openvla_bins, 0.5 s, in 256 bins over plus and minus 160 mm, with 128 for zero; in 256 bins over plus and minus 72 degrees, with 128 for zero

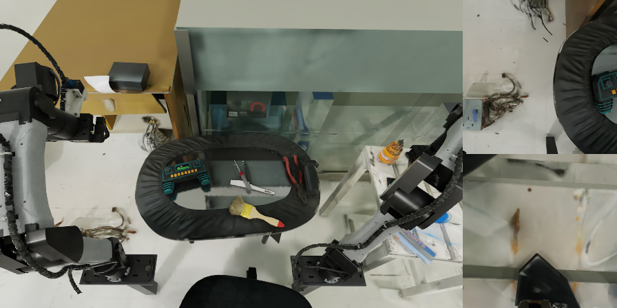R 527 66 796, -4 56 83, -2 83 -56, 10. L -372 -53 703, -1 11 99, 100 2 0, 93. Camera 872, 1 -56 -83

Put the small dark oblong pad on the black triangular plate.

126 134 134 128 135 138 17 128 128 128 128 128 128 255
